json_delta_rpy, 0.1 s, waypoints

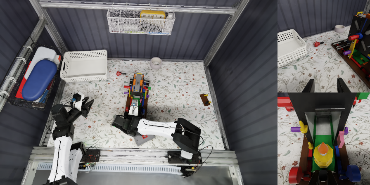R 255 0 125, 85 -10 -52, -12 -99 -1, 13. L 274 261 202, 84 -49 -24, -51 -86 -1, 34. Camera -100 -15 981, 48 -1 -88, 2 -100 2

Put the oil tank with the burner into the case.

{"right": {"position": {"x": 9.7, "y": -1.3, "z": -1.5}, "rotation": {"roll": -0.4, "pitch": -0.3, "yaw": -0.1}, "grip": 0.00}, "left": {"position": {"x": 0.0, "y": 0.0, "z": 0.1}, "rotation": {"roll": 0.0, "pitch": 0.0, "yaw": -0.2}, "grip": 0.36}}
